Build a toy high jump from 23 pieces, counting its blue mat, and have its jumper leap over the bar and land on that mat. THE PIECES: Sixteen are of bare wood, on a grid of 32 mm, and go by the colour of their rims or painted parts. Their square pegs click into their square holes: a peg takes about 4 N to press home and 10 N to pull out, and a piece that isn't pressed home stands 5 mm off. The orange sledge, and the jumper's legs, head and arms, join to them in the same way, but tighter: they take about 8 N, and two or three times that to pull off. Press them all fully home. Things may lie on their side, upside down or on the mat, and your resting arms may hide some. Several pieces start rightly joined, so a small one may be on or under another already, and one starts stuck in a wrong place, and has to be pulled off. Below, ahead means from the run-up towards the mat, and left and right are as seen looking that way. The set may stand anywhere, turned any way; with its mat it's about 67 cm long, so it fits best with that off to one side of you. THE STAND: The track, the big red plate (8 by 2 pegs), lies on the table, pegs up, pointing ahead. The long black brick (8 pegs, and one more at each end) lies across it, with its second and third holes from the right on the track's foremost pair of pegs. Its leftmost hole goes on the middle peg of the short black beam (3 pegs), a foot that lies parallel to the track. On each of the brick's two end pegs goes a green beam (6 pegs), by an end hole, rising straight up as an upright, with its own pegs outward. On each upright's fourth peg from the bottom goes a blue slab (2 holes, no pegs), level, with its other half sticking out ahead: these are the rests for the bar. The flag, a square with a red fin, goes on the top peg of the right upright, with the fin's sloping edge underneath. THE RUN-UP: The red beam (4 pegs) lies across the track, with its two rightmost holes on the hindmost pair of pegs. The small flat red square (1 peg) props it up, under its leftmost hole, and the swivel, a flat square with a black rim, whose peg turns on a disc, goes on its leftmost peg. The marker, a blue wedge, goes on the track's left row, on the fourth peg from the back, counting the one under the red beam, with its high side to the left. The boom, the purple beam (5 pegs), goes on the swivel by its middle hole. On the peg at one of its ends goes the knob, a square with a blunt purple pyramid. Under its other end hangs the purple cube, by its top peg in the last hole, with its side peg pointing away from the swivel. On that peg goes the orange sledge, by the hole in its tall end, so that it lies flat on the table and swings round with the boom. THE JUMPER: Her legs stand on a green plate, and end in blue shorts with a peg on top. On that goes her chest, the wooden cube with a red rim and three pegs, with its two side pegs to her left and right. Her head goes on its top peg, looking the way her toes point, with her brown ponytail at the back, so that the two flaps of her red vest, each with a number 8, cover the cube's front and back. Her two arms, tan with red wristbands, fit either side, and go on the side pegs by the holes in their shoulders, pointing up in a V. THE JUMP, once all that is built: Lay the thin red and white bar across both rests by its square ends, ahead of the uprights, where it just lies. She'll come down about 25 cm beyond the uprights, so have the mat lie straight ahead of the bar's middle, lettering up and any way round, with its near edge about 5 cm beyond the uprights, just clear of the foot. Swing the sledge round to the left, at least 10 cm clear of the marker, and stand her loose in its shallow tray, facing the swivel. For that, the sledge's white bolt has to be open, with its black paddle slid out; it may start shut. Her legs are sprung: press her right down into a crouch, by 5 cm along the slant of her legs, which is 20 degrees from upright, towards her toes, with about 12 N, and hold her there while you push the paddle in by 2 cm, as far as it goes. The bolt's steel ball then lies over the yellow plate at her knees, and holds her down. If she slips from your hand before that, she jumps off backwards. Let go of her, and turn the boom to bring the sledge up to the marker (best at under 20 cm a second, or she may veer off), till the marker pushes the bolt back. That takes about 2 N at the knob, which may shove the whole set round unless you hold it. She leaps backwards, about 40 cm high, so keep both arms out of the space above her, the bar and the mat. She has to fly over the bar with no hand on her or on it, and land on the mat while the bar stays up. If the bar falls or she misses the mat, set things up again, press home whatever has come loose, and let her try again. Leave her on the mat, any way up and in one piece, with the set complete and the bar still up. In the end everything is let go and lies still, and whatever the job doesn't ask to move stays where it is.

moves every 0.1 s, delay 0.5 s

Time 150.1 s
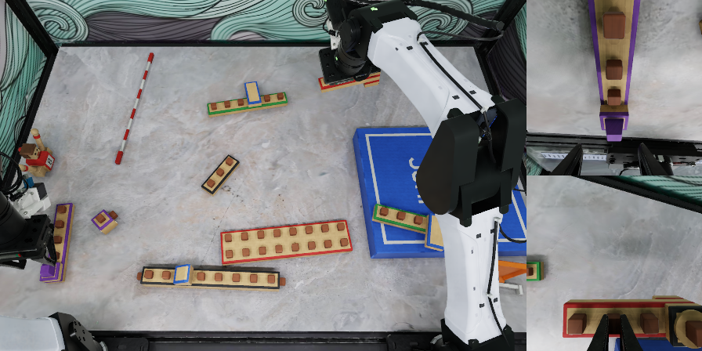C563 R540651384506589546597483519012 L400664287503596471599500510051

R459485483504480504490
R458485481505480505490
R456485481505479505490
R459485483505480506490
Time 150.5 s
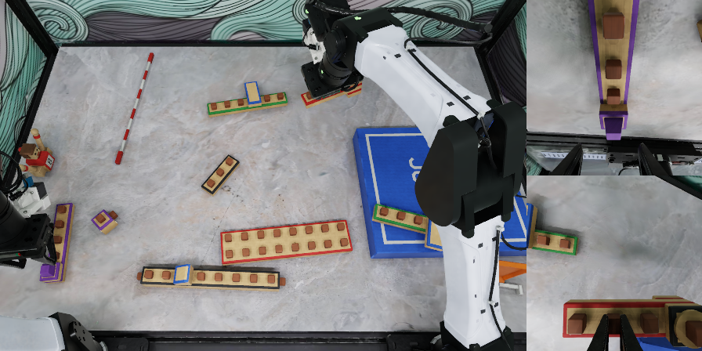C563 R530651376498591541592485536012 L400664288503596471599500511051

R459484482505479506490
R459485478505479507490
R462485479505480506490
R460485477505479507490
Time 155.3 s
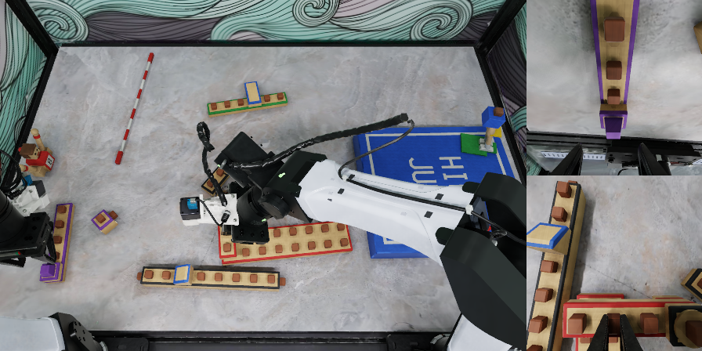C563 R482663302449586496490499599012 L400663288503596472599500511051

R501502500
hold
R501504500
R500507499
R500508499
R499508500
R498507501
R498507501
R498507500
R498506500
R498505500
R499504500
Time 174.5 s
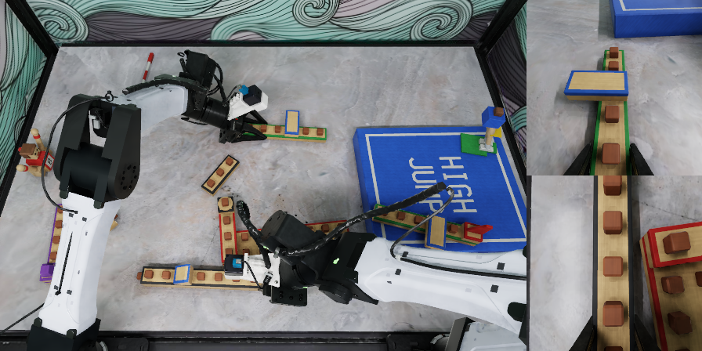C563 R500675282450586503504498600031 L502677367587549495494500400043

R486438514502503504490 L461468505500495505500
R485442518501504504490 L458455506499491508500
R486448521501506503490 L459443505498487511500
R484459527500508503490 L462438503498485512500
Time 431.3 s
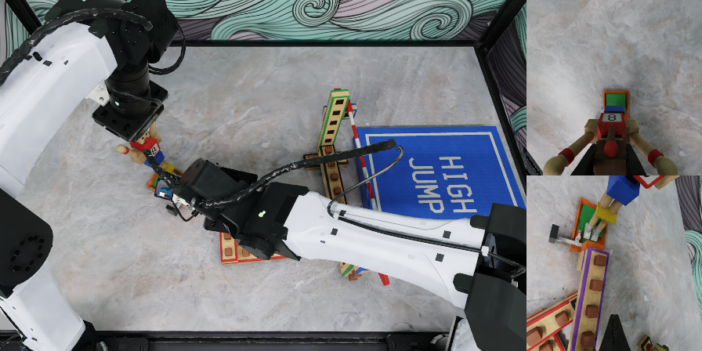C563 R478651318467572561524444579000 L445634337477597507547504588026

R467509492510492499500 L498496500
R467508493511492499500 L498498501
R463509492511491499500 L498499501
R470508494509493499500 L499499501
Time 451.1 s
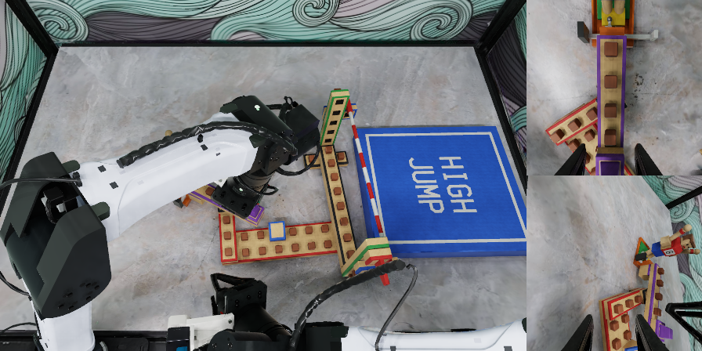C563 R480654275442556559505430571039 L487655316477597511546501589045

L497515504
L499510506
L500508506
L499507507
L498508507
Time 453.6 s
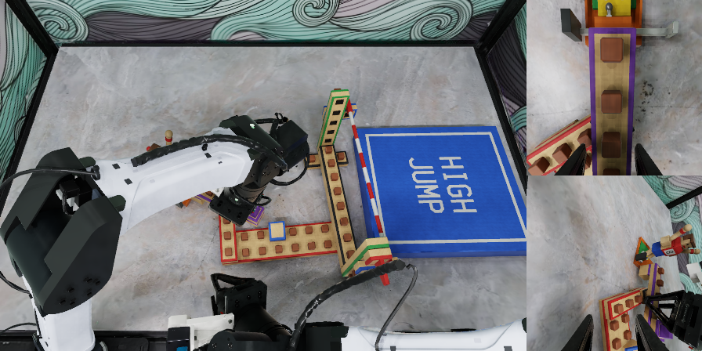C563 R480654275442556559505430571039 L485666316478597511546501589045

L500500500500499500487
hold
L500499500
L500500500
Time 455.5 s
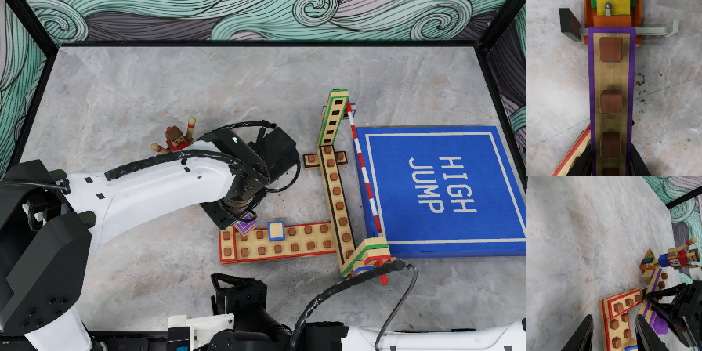C563 R480654275442556559505430571039 L483666315484597518577501563031

L497500500500533500490
L497500500501533500490
L497500500501533500490
L498500500501534499490
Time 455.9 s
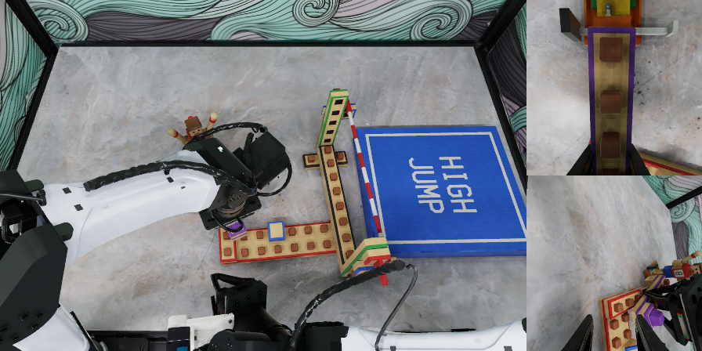C563 R480654275442556559505430571039 L482666315490597522592501538031

L498500500501534500490
L498500500501534500490
L498501500501534500490
L498501500501534499490
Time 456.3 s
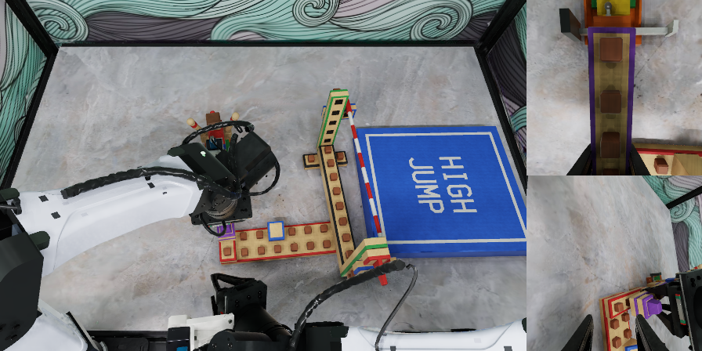C563 R480654275442556559505430571039 L481666315496597524599501511031

L499500500501535499490
L499501500501535499490
L498501499501535500490
L499501499501535499490
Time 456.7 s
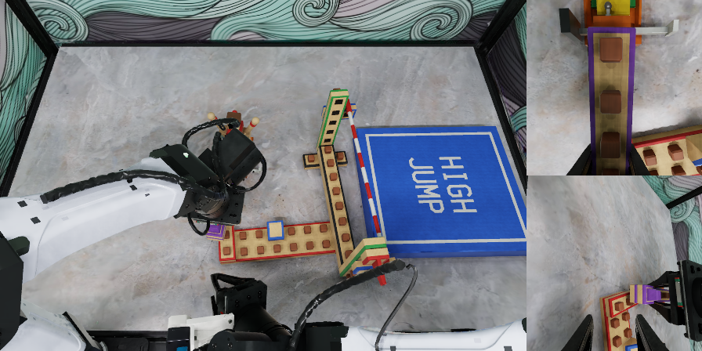C563 R480654275442556559505430571039 L480666315503597524598501482031

L499501499501535499490
L499501499501535499490
L500501499501534499490
L500501499501534499490
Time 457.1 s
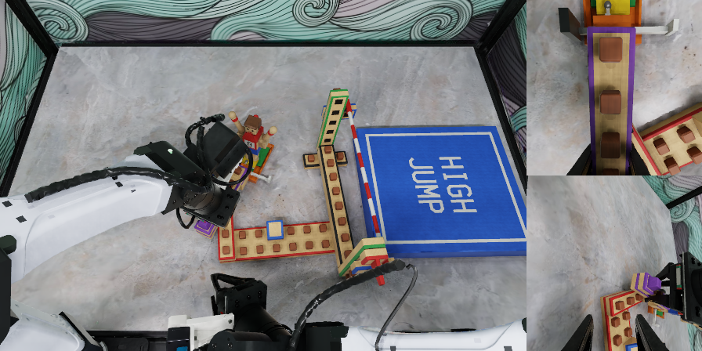C563 R480654275442556559505430571040 L479666316510597521589501455031

L501500500501534499490
L502500500501534499490
L502500500500534499490
L502500500500534499490
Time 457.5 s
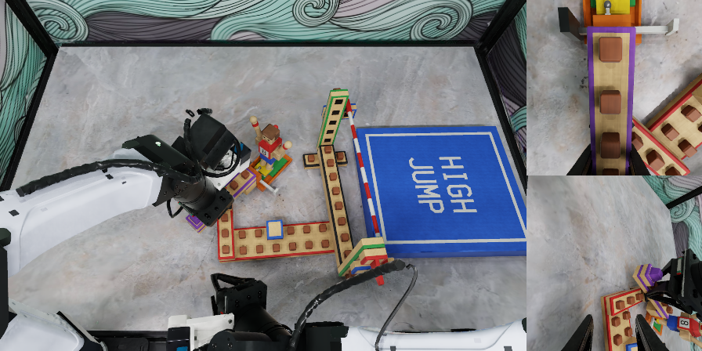C563 R480654275442556559505430571040 L478666317516597517572500430031

L502500500501529499490
L502500499501525499490
L503501499501521499490
L503500499500520499490
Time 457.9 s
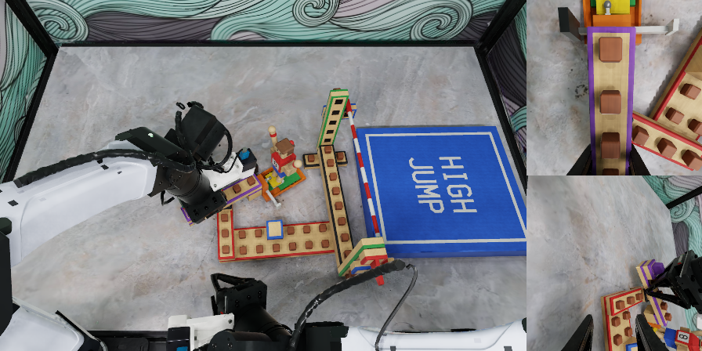C563 R480654275442556559505430571040 L477666318521597512548501412031

L503500499500519499490
L503500499500519499490
L503500498500515498490
L503501498500511498490
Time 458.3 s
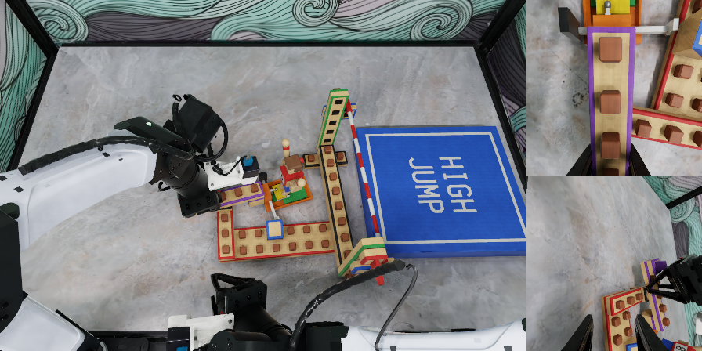C563 R480654275442556559505430571040 L477666319522597507525501403031

L503500497500508498490
L503500497500506499490
L503500497500504499490
L503501497499503499490
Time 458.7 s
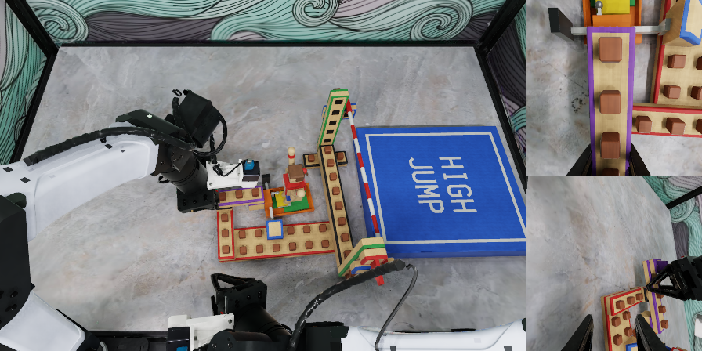C563 R480654275442556559505430571040 L477666319523597503512500401031

L503501497499503499490
L503500497
L503500497
L503500497
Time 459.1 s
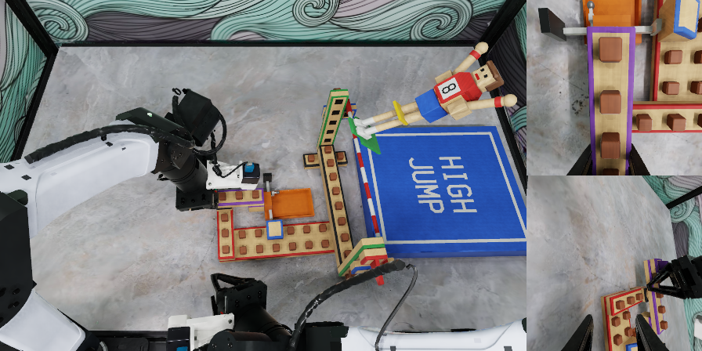C563 R480654275442556559505430571040 L477666319523597503506501400031

L502501497
L502501497
L502500497
L501500498
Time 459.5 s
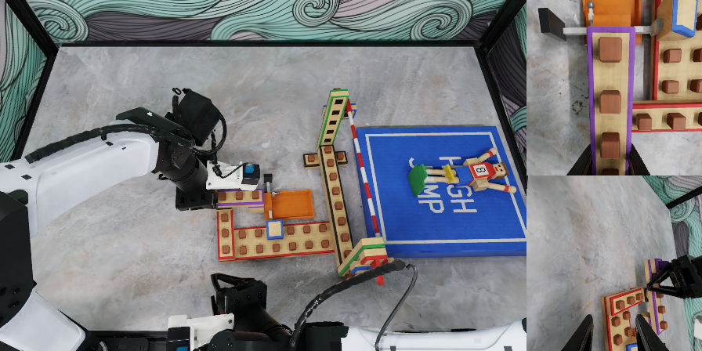C563 R480654275442556559505430571040 L477666319523597502504501400031

L501501498
L501501498
L501500498
L501500498
L501500498
L501500498
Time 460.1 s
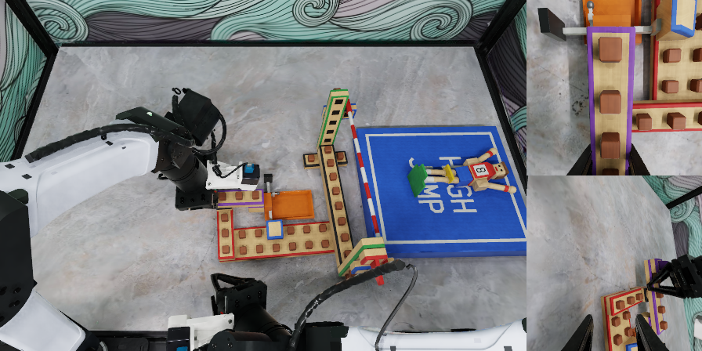C563 R480654275442556559505430571040 L477666319524597502504501400031

L501500498
hold
L501500498
L501500498500500499521
L501500498500500499521
L500500499500500499517
L500497507503499500500
L500497508504499500500
L500497508504499500500
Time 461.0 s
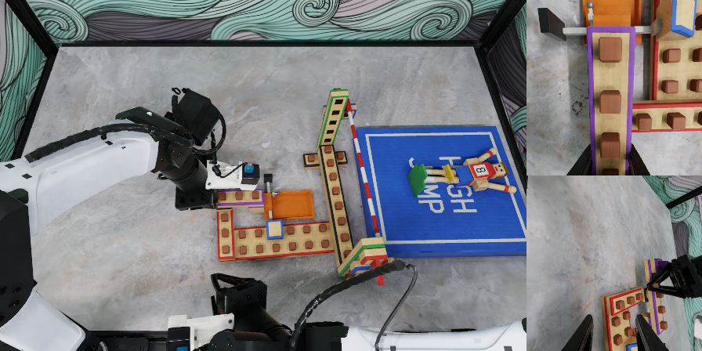C563 R480654275442556559505430571040 L477666319524597502504501400033

L499493508504499500500
L498490508504499501500
L495482508504499501500
L493474508504499501500
L491465508504499501500
L490458507504500500500
L488455506504499500500
L486456505504499501500
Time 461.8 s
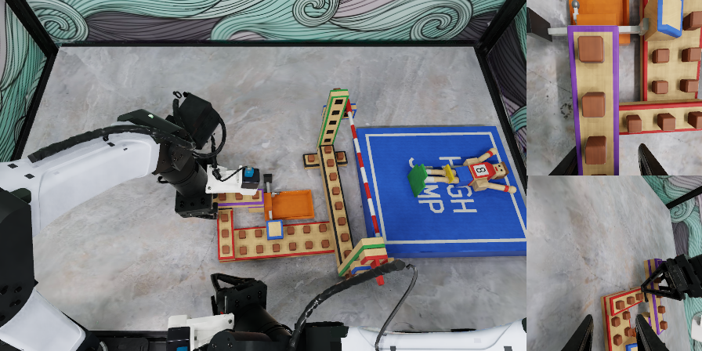C563 R480654275442556559505430571040 L477667317525597498503497400052

L486459502503499501500
L487462501
L488469501
L489474502
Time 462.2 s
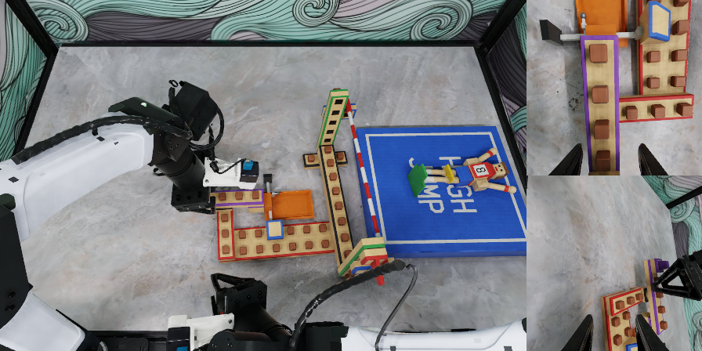C563 R480654275442556559505430571040 L476660318524597498503498400052

L491481502
L493485503503500501500
L495487504504500500500
L496487506505499500500
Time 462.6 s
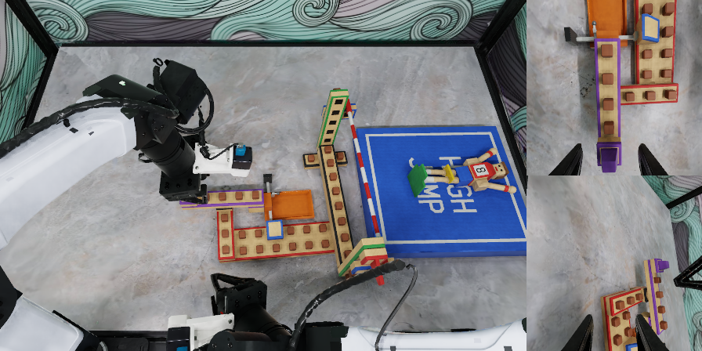C563 R480654275442556559505430571040 L474650318524597499503498400052

L496487507505499500500
L496487507505499500500
L496489506505499500500
L497493504504499500500
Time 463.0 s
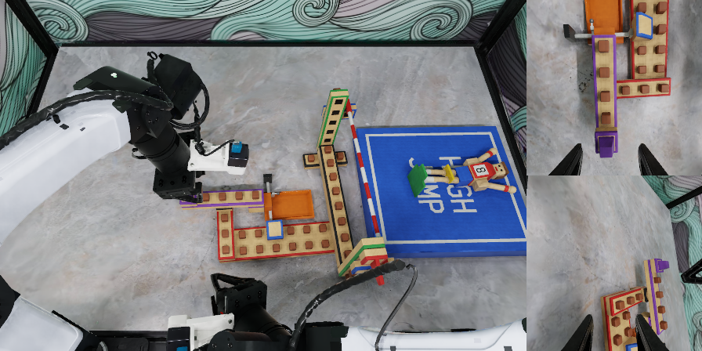C563 R480654275442556559505430571040 L473648317523597497502496400052

L497497502
L499501502
L499502501
L500502501
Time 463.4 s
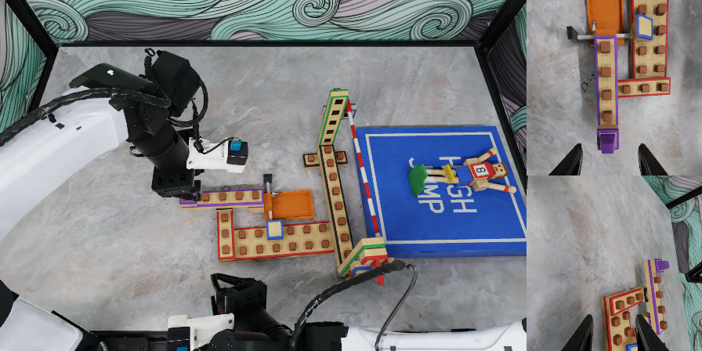C563 R480654275442556559505430571040 L473646318524597499503498400052

hold
hold
hold
hold
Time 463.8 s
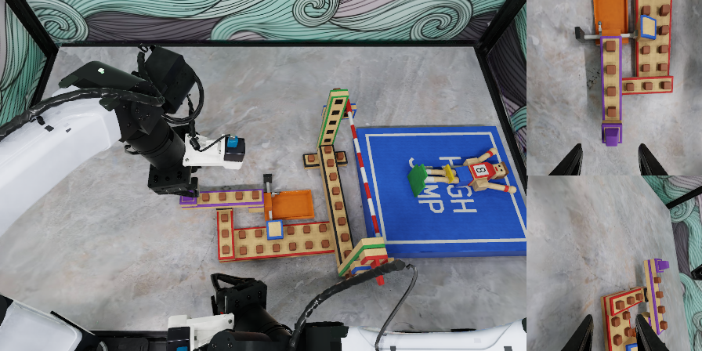C563 R480654275442556559505430571040 L472644319524597502503501400052

hold
hold
hold
hold
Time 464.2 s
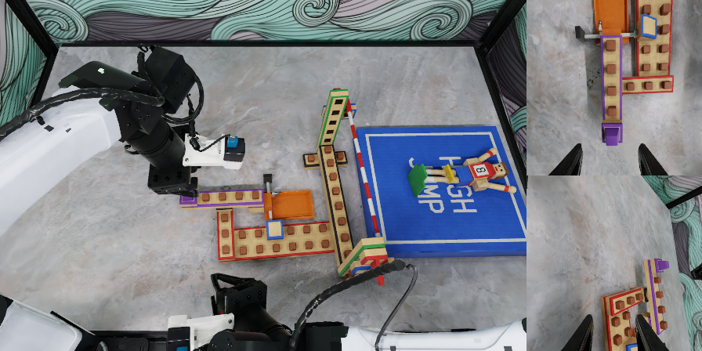C563 R480654275442556559505430571040 L472644319524597502503501400052

hold
hold
hold
hold
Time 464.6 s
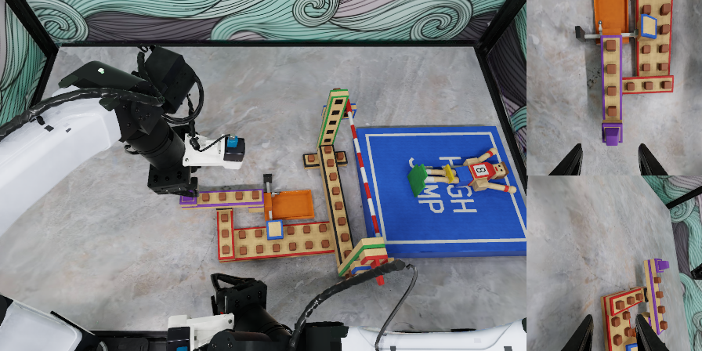C563 R480654275442556559505430571040 L472644319524597502503501400052

hold
hold
hold
hold
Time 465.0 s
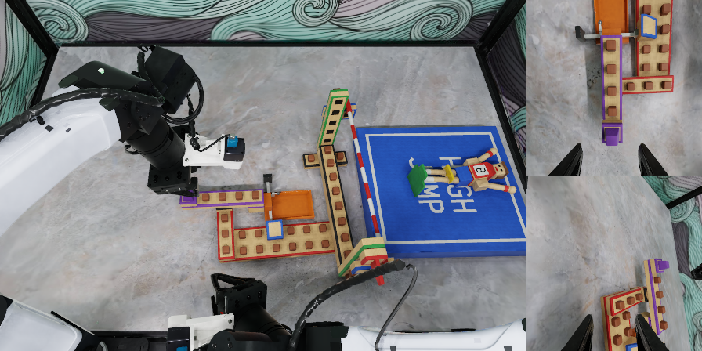C563 R480654275442556559505430571040 L472644319524597502503501400052

done
